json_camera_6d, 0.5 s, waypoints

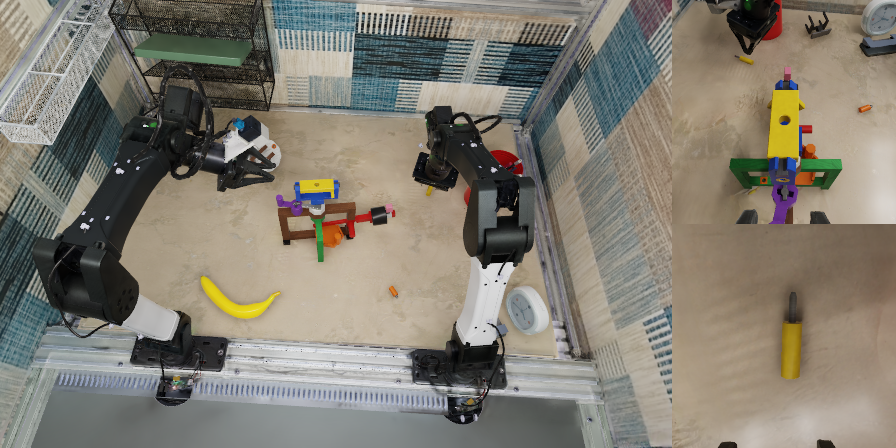R 243 -105 1064, 4 28 96, 94 32 -13, 35. L -135 -103 809, 85 18 50, 11 86 -50, 24. Camera 946, 2 -49 -87
{"right": {"position": [0.243, -0.105, 1.064], "rotation": [0.343, -0.906, 0.247, 0.938, 0.319, -0.134], "gripper": 0.035}, "left": {"position": [-0.135, -0.103, 0.809], "rotation": [0.518, -0.477, -0.710, 0.112, 0.861, -0.497], "gripper": 0.024}}

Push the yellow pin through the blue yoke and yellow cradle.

{"right": {"position": [0.251, -0.106, 1.066], "rotation": [0.354, -0.907, 0.230, 0.932, 0.322, -0.163], "gripper": 0.035}, "left": {"position": [-0.135, -0.103, 0.809], "rotation": [0.518, -0.476, -0.710, 0.109, 0.861, -0.498], "gripper": 0.024}}
